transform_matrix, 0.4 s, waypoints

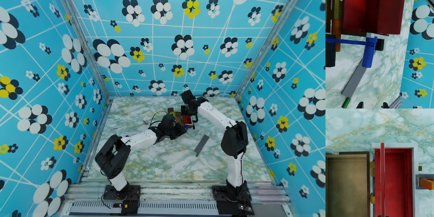R 460 -85 148, 47 5 -88, 2 -100 -5, 3. L 310 -55 147, 32 -77 -56, 10 -56 82, 19. Camera -118 69 883, 64 1 -77, 1 -100 -1
right matrix: 0.884 0.021 0.467 0.460 -0.004 -0.999 0.052 -0.085 0.468 -0.048 -0.883 0.148; gripper: 0.003
left matrix: 0.944 0.097 0.315 0.310 0.314 -0.562 -0.765 -0.055 0.103 0.821 -0.561 0.147; gripper: 0.019

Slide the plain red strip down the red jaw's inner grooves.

right matrix: 0.876 0.029 0.482 0.461 -0.001 -0.998 0.062 -0.083 0.482 -0.055 -0.874 0.145; gripper: 0.000
left matrix: 0.943 0.092 0.320 0.310 0.316 -0.556 -0.769 -0.055 0.107 0.826 -0.554 0.147
